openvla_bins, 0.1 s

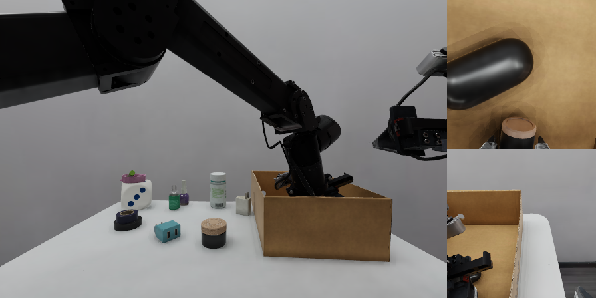R 281 -5 276, 0 22 98, 100 4 -1, 83. L 196 155 380, 32 91 27, 94 -34 4, 21. Camera 194, -1 -100 -3

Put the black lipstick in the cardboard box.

128 128 128 128 128 128 255 128 128 128 128 128 128 106
